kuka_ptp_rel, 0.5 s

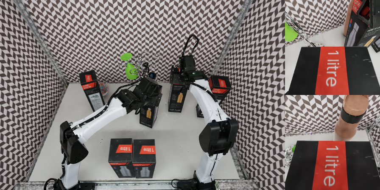R joints 8 107 110 -47 11 10, 511 -258 281, 71 -9 -70, -11 -99 1, 89. L joints -51 116 117 -42 -22 -16, 400 -81 281, 72 -31 -62, -41 -91 -2, 89. Camera -102 -38 888, 63 0 -78, -1 -100 -1

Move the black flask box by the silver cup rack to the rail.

R: PTP_REL {A1 -0.10, A2 0.10, A3 0.53, A4 -0.21, A5 -0.06, A6 0.06}
R: GRIP(68.1)
L: PTP_REL {A1 0.09, A2 0.57, A3 1.51, A4 -1.24, A5 0.28, A6 -0.05}
L: GRIP(68.1)
